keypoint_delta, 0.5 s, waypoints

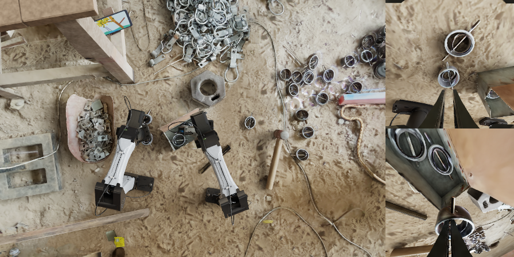R 58 1308 84, 5 97 26, 3 -26 97, 5. L -232 1362 56, 7 100 2, 95 -7 30, 16. Camera 1444, 0 100 6, 100 0 0

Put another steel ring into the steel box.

R472518498496499499480504487 L504532505520496486514499477
